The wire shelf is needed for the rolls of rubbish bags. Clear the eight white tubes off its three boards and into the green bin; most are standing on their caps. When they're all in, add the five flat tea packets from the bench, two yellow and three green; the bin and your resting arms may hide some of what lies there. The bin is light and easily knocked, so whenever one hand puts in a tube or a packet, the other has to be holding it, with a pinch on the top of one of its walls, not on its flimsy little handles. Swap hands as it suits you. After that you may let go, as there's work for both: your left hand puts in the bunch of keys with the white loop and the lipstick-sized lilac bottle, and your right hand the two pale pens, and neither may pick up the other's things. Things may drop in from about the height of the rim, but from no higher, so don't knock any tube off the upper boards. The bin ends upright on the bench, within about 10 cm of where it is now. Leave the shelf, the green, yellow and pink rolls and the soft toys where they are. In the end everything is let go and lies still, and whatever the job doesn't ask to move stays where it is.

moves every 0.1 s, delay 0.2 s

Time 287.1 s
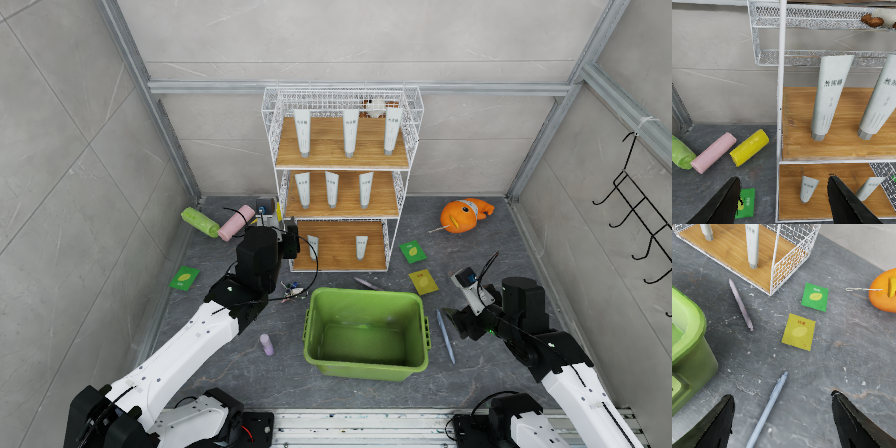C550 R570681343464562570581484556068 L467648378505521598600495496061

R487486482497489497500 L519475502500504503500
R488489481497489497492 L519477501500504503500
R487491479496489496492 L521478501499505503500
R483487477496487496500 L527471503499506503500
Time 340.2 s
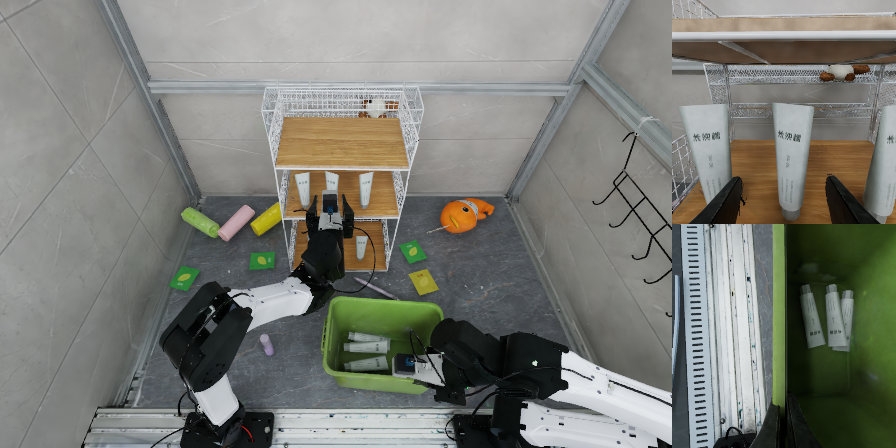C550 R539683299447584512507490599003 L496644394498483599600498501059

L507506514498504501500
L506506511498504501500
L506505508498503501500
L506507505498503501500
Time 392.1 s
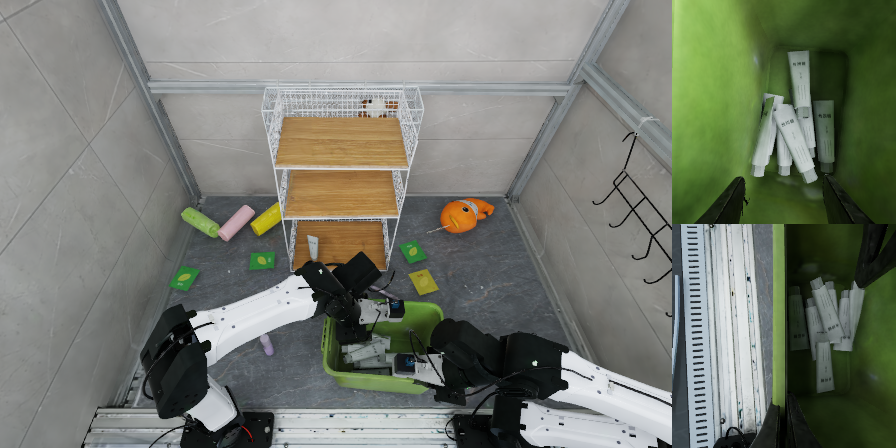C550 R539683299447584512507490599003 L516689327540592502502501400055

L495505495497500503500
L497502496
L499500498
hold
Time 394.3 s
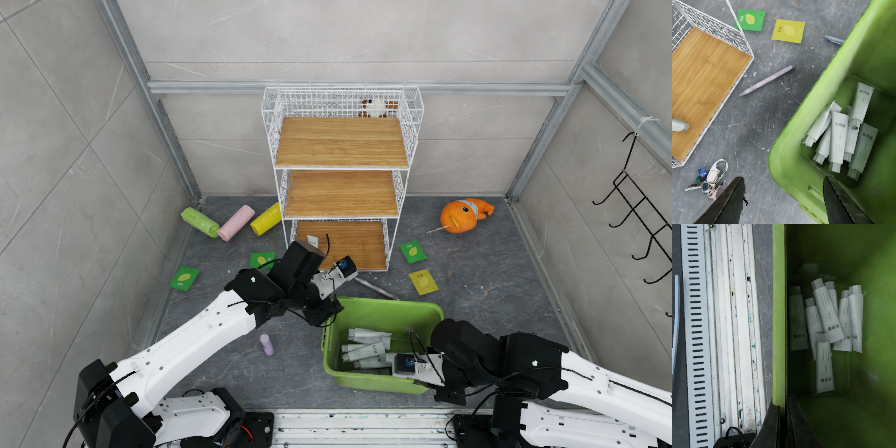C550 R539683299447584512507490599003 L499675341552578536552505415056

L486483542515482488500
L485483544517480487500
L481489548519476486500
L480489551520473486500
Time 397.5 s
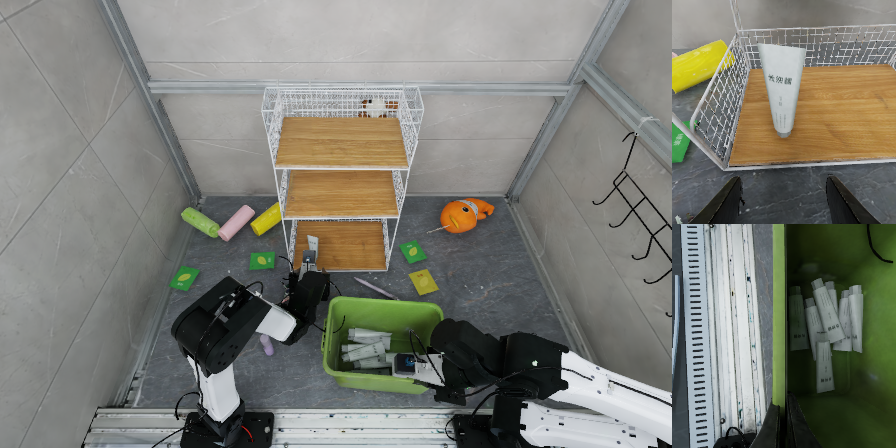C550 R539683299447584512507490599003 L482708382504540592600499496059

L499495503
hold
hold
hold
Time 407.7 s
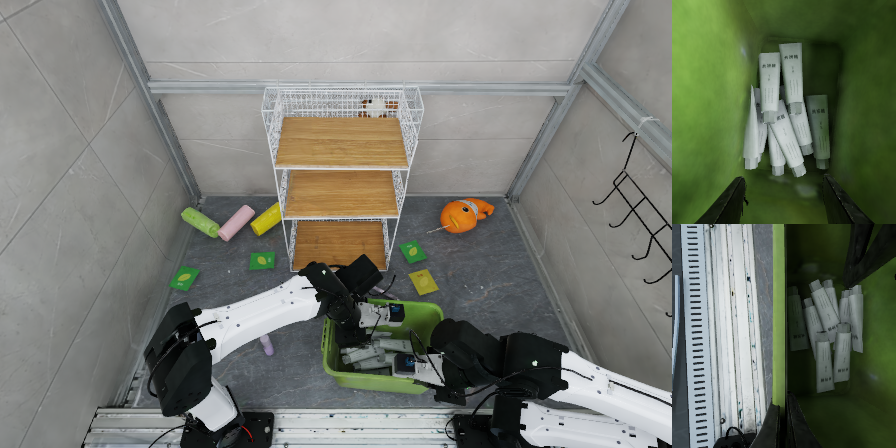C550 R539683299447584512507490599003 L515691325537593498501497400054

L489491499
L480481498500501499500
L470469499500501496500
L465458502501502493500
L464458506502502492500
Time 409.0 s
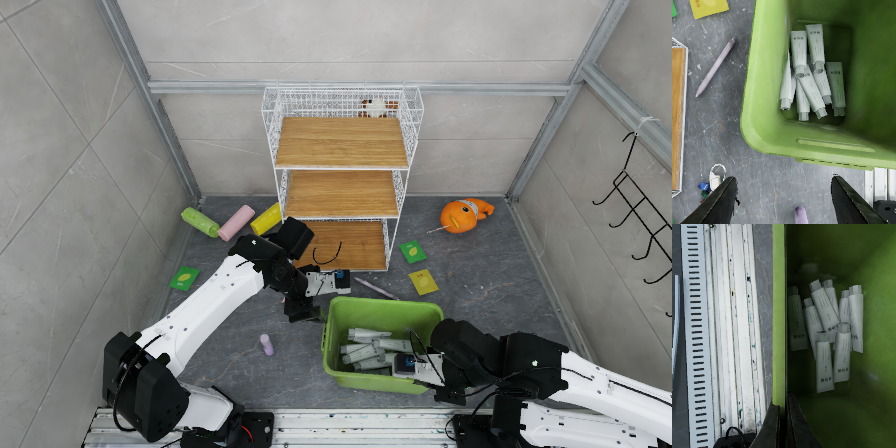C550 R539683299447584512507490599003 L490678338548588501504499400068

L471508520502504497507
L471513520501504497509
L471515520500503497506
L471515519500503497506
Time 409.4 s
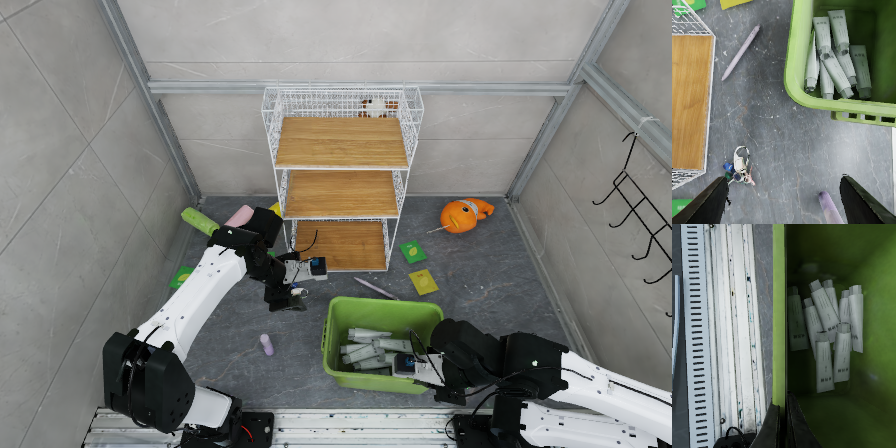C550 R539683299447584512507490599003 L480679347551586505505504400080

L471514519501503497500
L472513521501503497500
L472512523501502497500
L473510526502502497500
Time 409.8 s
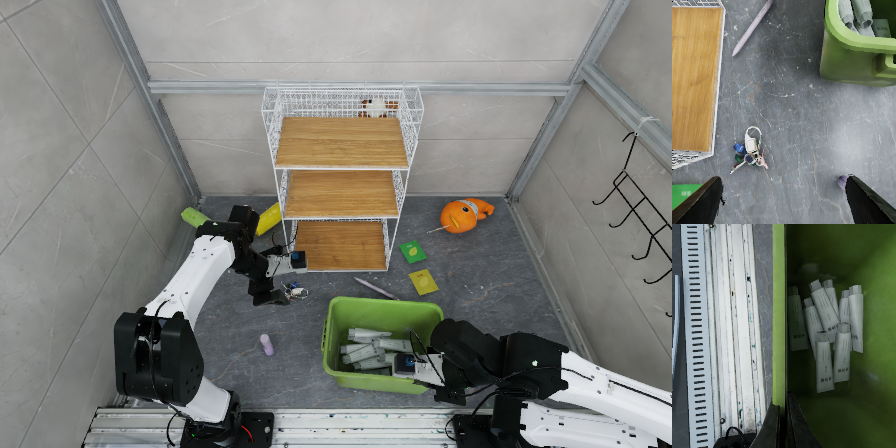C550 R539683299447584512507490599003 L470684353552585505506503400087

L473509527502502498500
L473509527502502498500
L474510528501501499500
L475511527
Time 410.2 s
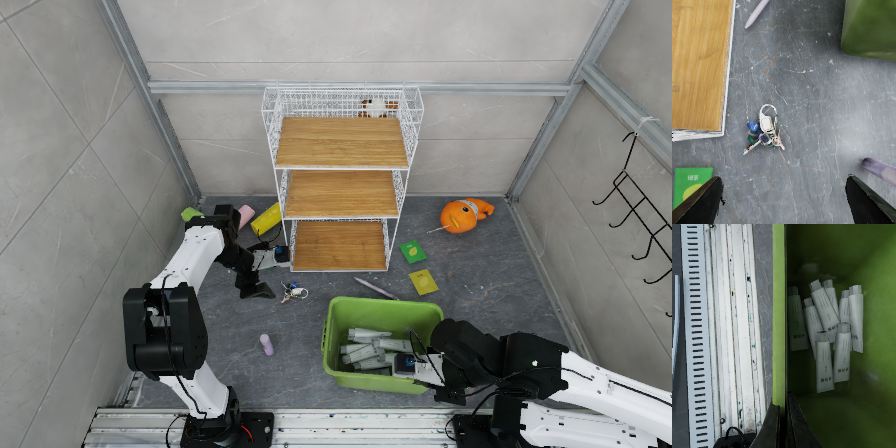C550 R539683299447584512507490599003 L459691363552585505506502400087

L476512527499500500500
L477513528498500501500
L477514528497499502500
L477515529496499504500
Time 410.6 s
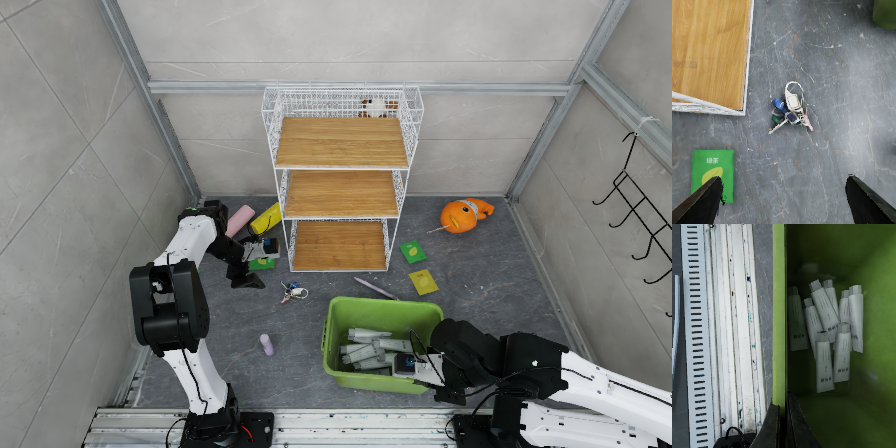C550 R539683299447584512507490599003 L451696371552585505507502400087

L477517528495499506500
L483512517495499505500
L485512515494499506500
L487510513493499506500
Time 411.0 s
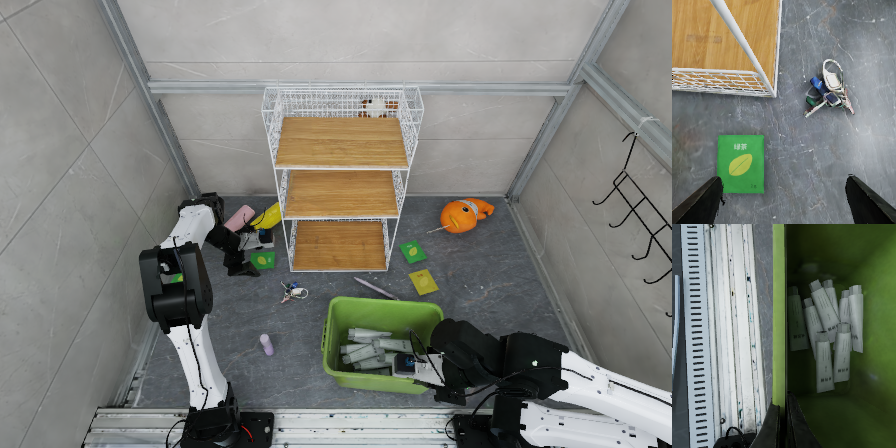C550 R539683299447584512507490599003 L445702385550586506508502400087

L486510517494499506500
L490509508493499505500
L493508503493499504500
L494505503494499504500
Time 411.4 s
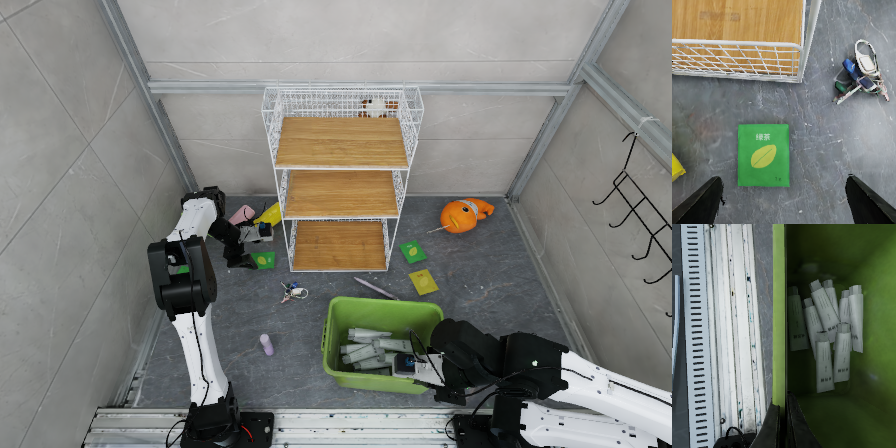C550 R539683299447584512507490599003 L442705392547588506508502400087

L494505505495499504500
L495506504495498504500
L496506501494498503500
L497505501494498503500
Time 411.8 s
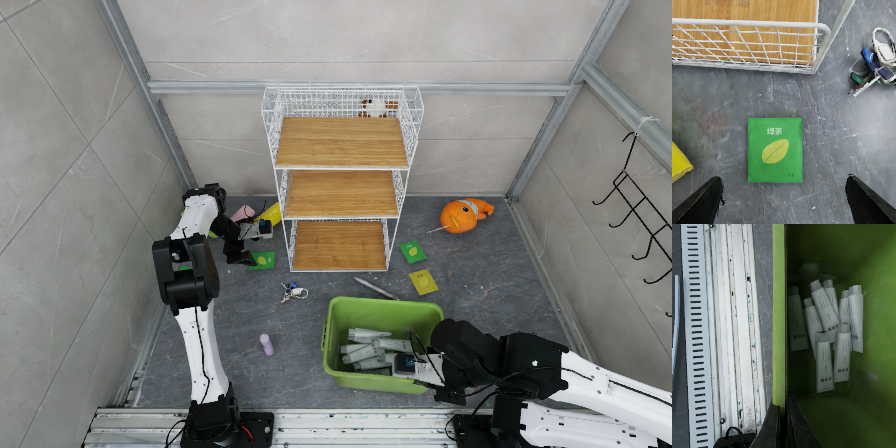C550 R539683299447584512507490599003 L440707396544590505507502400087

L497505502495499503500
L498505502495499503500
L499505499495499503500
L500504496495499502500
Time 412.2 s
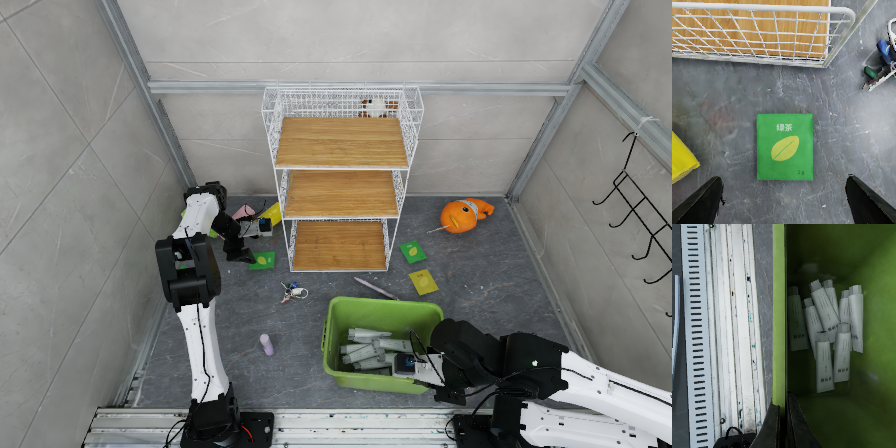C550 R539683299447584512507490599003 L438708399543590505508502400087

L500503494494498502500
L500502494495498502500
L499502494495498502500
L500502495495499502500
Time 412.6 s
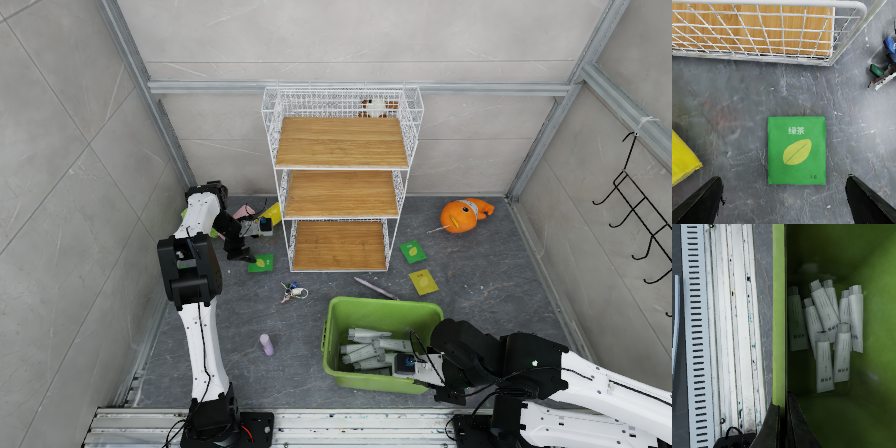C550 R539683299447584512507490599003 L438709399542591505508502400087

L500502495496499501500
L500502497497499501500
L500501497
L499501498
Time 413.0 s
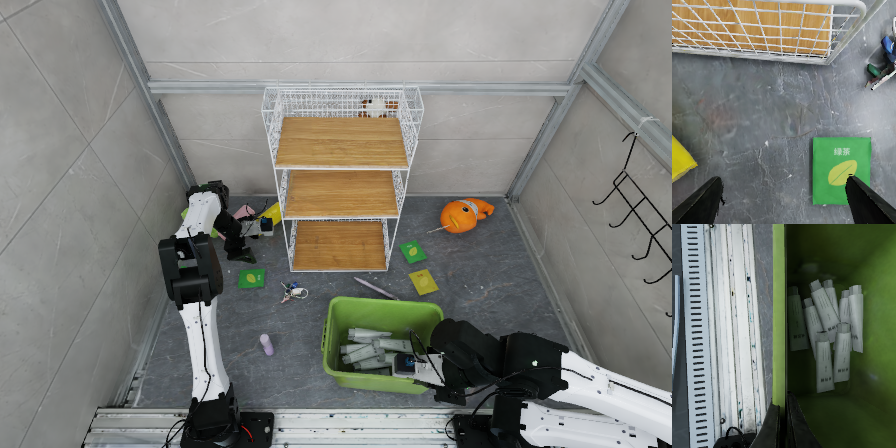C550 R539683299447584512507490599003 L438709399541591502509499400087

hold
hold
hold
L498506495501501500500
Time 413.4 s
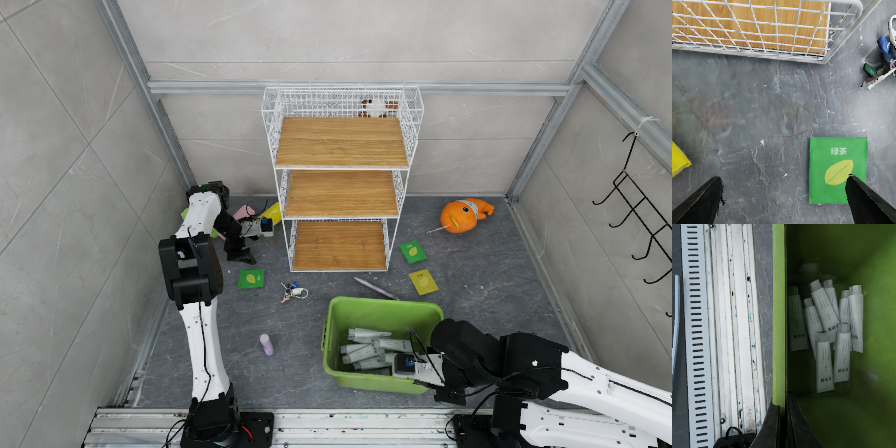C550 R539683299447584512507490599003 L438709398540592501509497400087

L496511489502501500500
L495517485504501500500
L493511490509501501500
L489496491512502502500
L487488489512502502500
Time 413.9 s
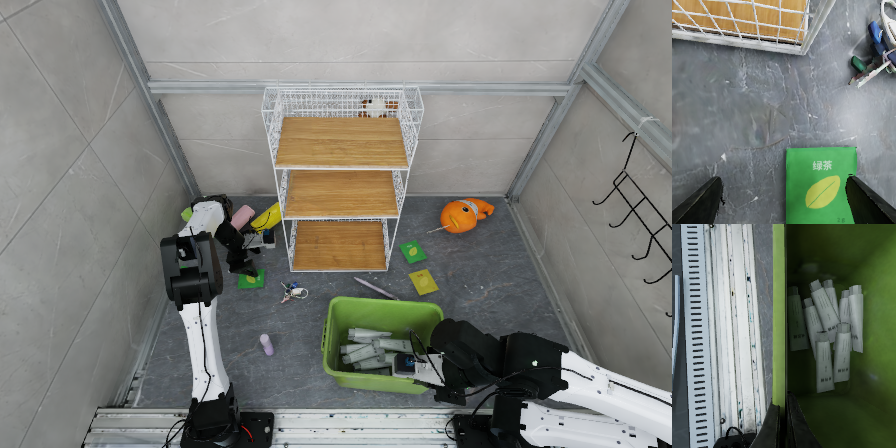C550 R539683299447584512507490599003 L439717391541591493509489401087

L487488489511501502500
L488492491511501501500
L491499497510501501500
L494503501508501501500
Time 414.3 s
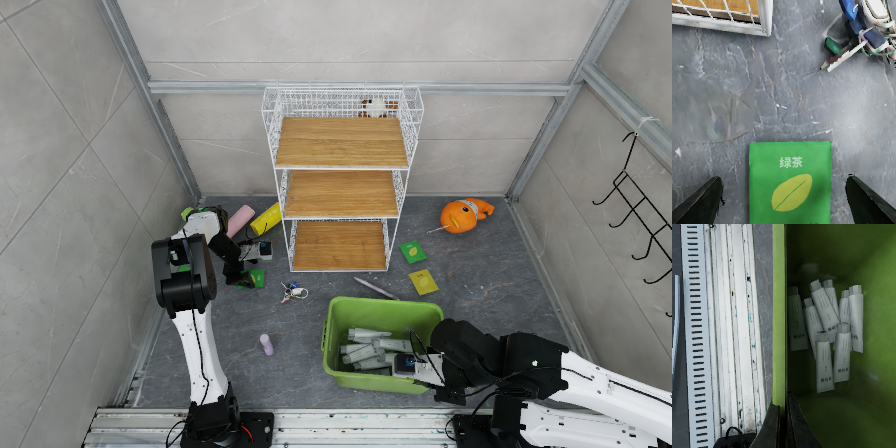C550 R539683299447584512507490599003 L437720383541591495509490401087

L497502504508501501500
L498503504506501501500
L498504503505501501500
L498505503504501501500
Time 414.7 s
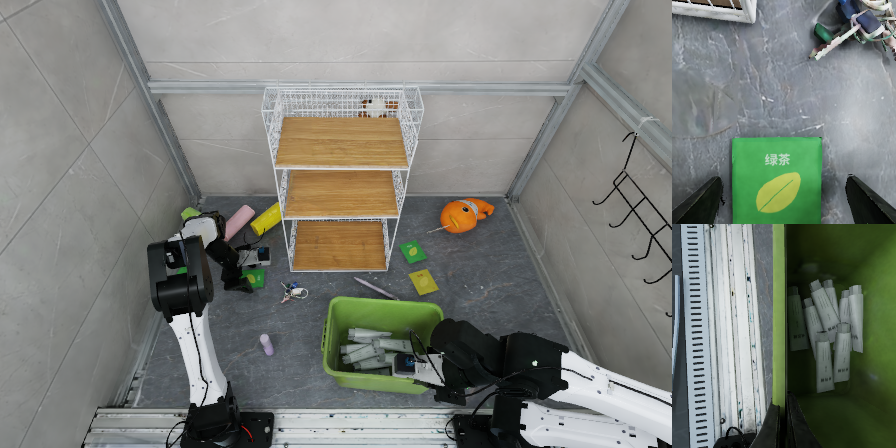C550 R539683299447584512507490599003 L436722381541591497509493401087

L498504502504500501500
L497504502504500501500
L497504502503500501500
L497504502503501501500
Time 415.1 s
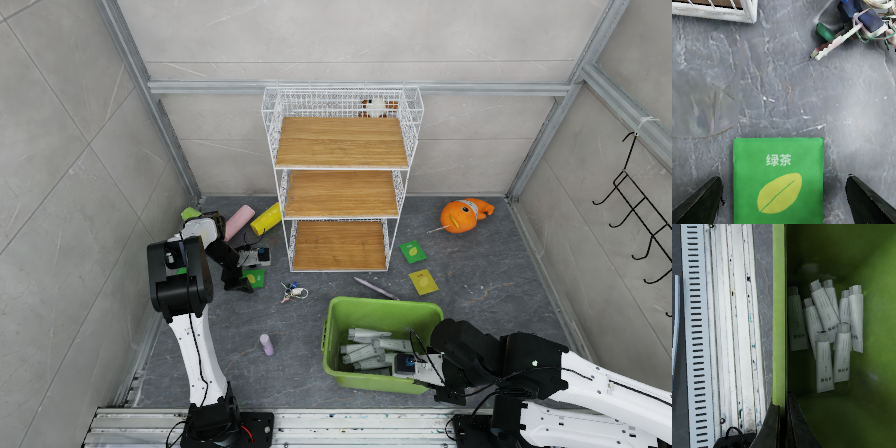C550 R539683299447584512507490599003 L437722381541591498509494401087

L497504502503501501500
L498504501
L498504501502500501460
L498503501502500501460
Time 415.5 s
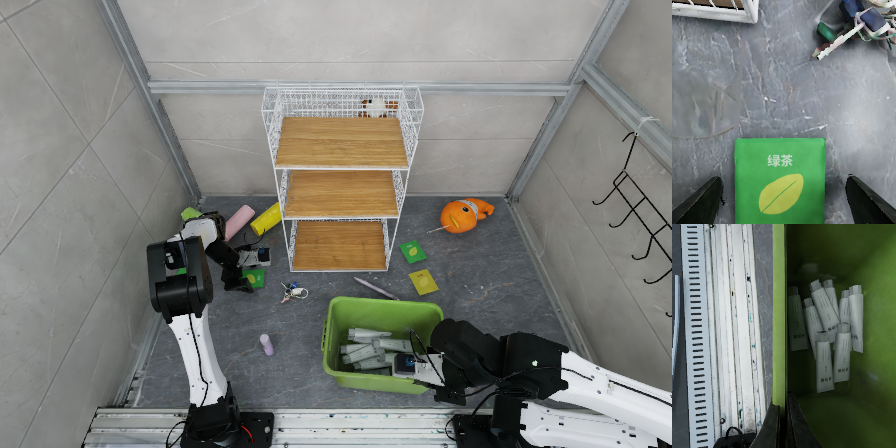C550 R539683299447584512507490599003 L437722382541591499508495400087

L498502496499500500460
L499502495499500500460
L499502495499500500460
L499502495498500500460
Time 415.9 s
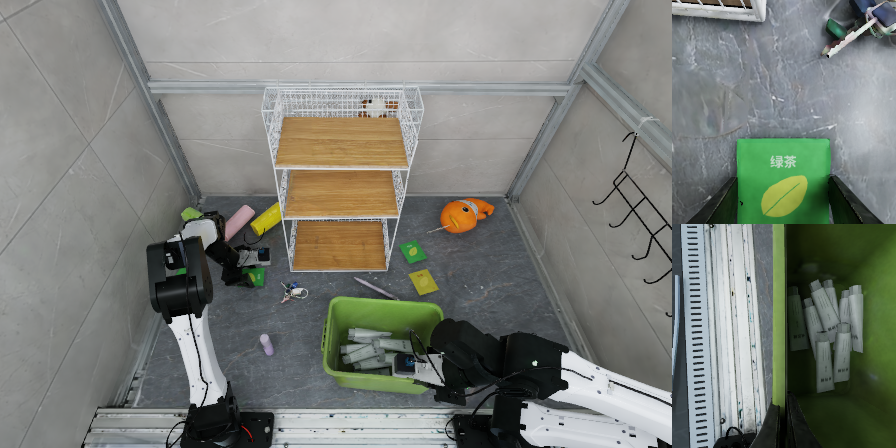C550 R539683299447584512507490599003 L436723383541591502508498400062

L500495493
L500487491496500500490
L500472493497500500490
L499458496499500500490
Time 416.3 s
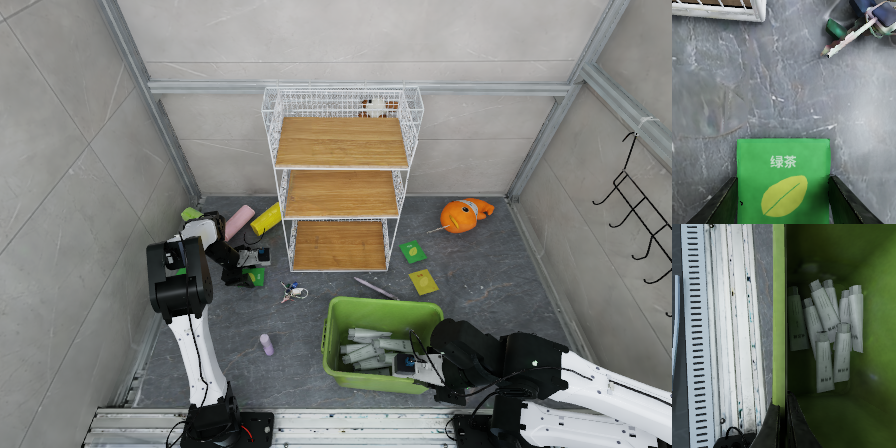C550 R539683299447584512507490599003 L436723383541591502508499400061

L499459500
L500465502
L500473500
L500478499
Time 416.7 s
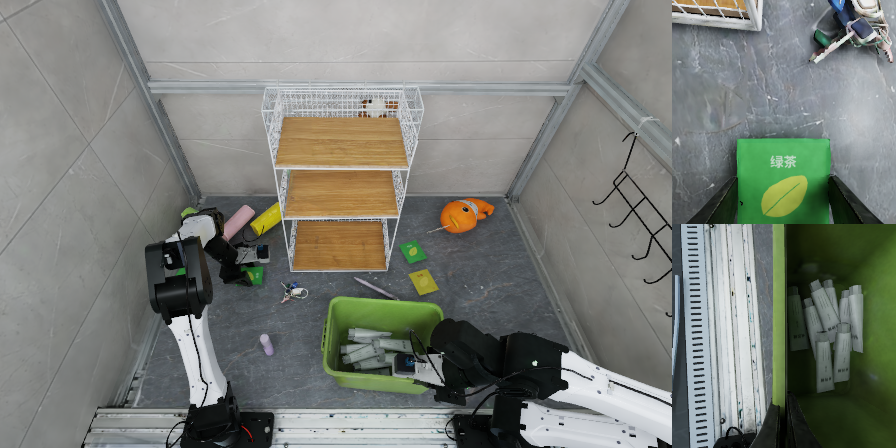C550 R539683299447584512507490599003 L436718382541591499508496400061

L500479501
L500479502
L500481503
L500487503
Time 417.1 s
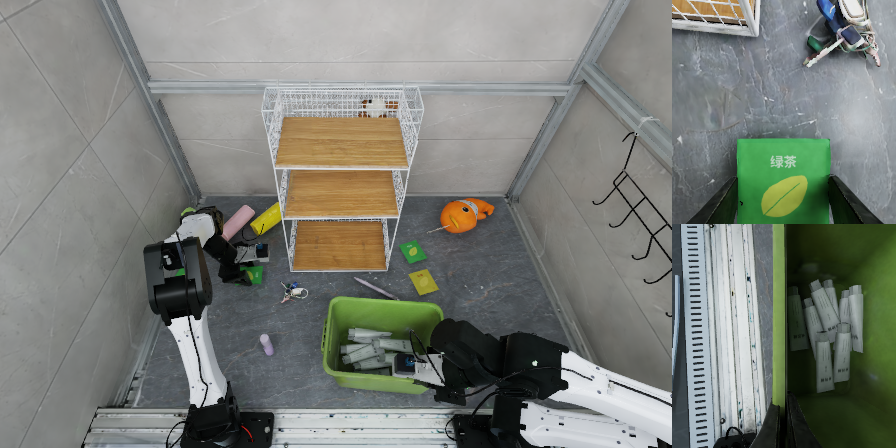C550 R539683299447584512507490599003 L436717381541591498508494400061

L500494501
hold
L501502499
L500502500
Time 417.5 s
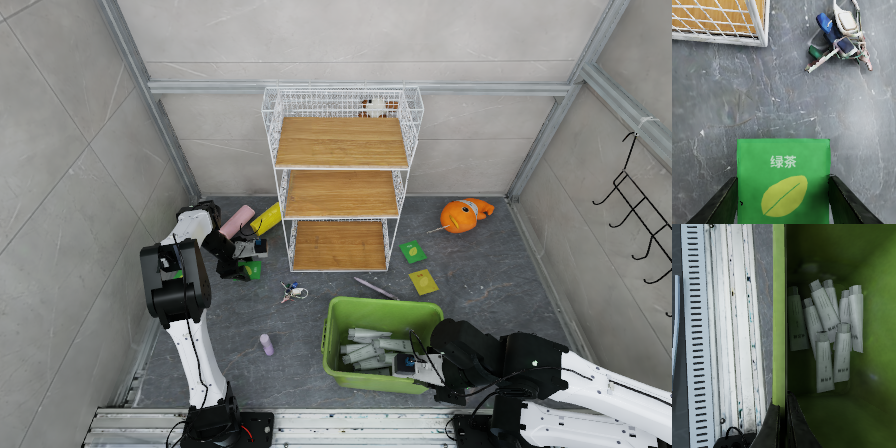C550 R539683299447584512507490599003 L436712382540592501508498400061

L500502500
L500502500
L501502500
L501502500
L501502500
L501502500
L501502500
L508496495499501500490
L515491489498501500490
L524483481497501500490
L531473476496502500490
L538465473497503500490
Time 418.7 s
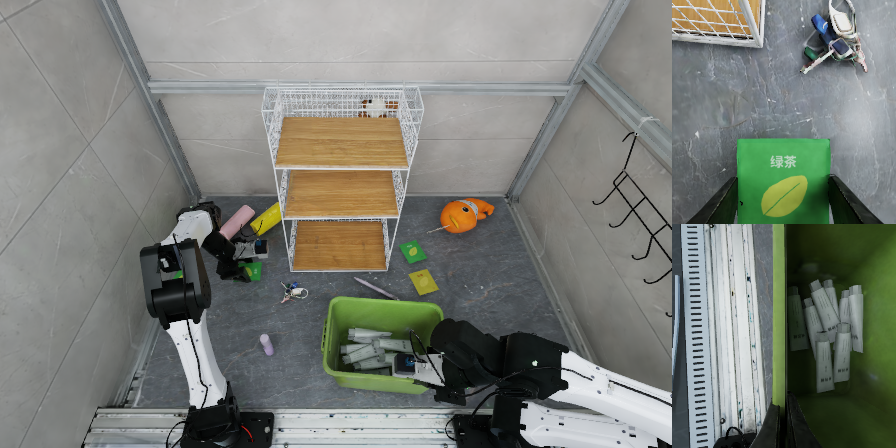C550 R539683299447584512507490599003 L437712381540591500508496400061

L540464471497503501490
L539468469496503500490
L536472470495502500490
L532475471495501500490
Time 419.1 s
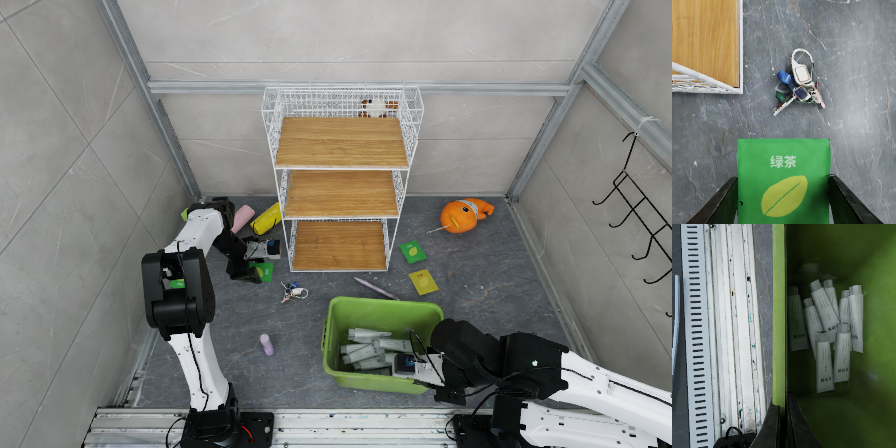C550 R539683299447584512507490599003 L447703375540592498503497400061

L531477472495500500490
L531476472496500500490
L532476472496500500490
L532477472497500500490
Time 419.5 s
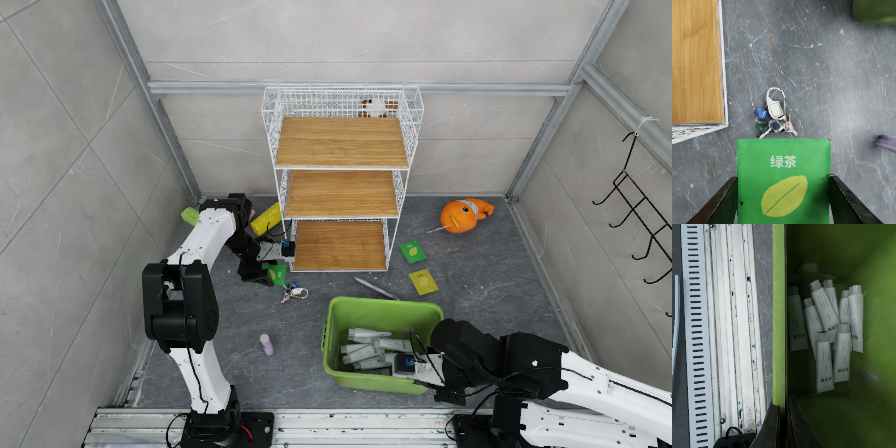C550 R539683299447584512507490599003 L459693367540592495498496400061

L531478472496500501490
L531479472497499501490
L531480473497499501490
L531480474
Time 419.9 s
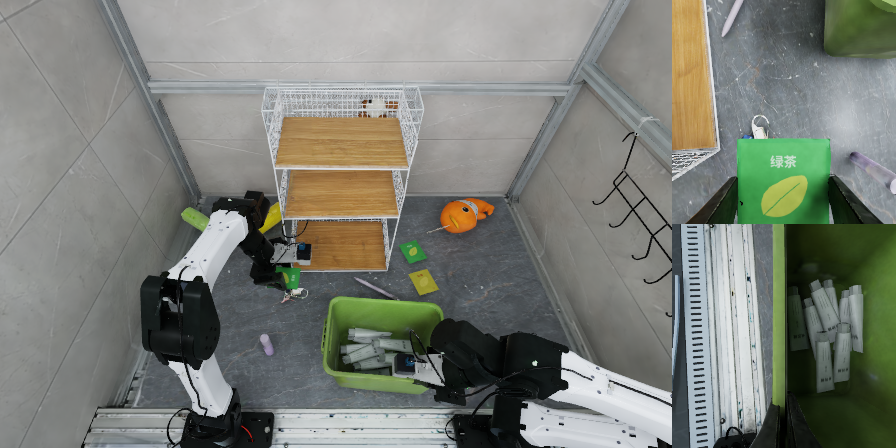C550 R539683299447584512507490599003 L468687361540592494494495400061

L531481474498498501490
L531482475499497502490
L532483477500497502490
L532484478501497502490
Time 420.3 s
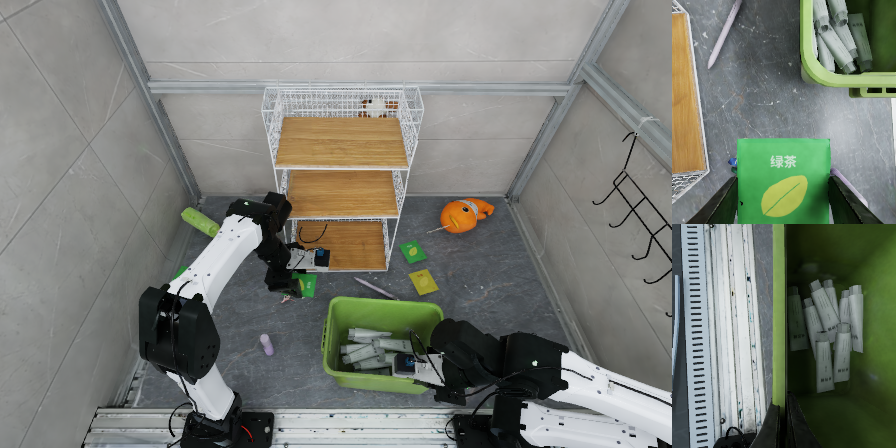C550 R539683299447584512507490599003 L480680351539591491491494401061

L532486480502496503490
L532488482504496503490
L533490484505496502490
L535493486506496501490
